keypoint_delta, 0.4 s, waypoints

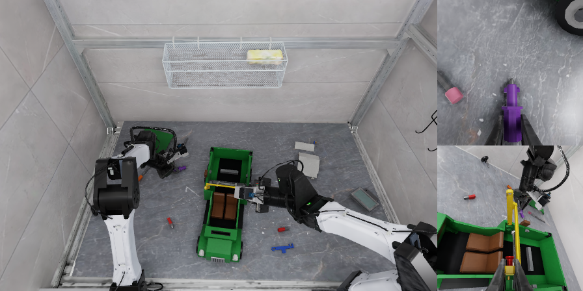R 64 715 395, -82 43 38, 12 -52 85, 11. L -181 880 589, 47 85 26, 46 1 -89, 21. Camera 899, 0 78 63, 100 0 0

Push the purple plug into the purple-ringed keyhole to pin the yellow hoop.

R500500500501494509499505491 L500478500491499518510499482
